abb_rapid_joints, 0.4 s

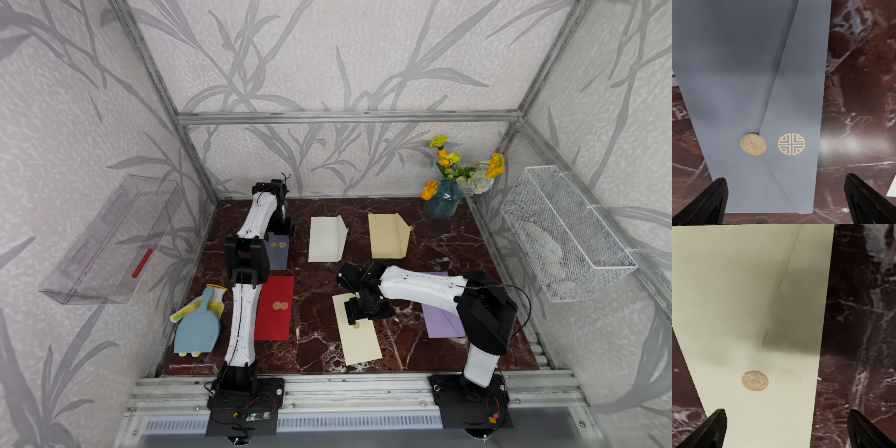R joints 55 105 72 -57 -1 45, 189 -33 48, -2 2 -100, 16 -99 -3, 83. L joints -5 148 143 -85 -2 -5, 492 264 51, 0 4 -100, -1 -100 -4, 83. Camera -120 60 886, 63 -1 -78, -2 -100 0
T_ROB_R: MoveAbsJ [54.9,105.5,72.3,-56.8,-1.0,45.0], vmax, fine, tool0;
T_ROB_R: g_MoveTo 82.8;
T_ROB_L: MoveAbsJ [-5.2,148.3,143.5,-85.2,-2.0,-4.9], vmax, fine, tool0;
T_ROB_L: g_MoveTo 82.7;

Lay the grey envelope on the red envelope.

T_ROB_R: g_MoveTo 84.0;
T_ROB_L: MoveAbsJ [-5.0,149.2,143.4,-84.9,-1.2,-4.9], vmax, fine, tool0;
T_ROB_L: g_MoveTo 83.5;
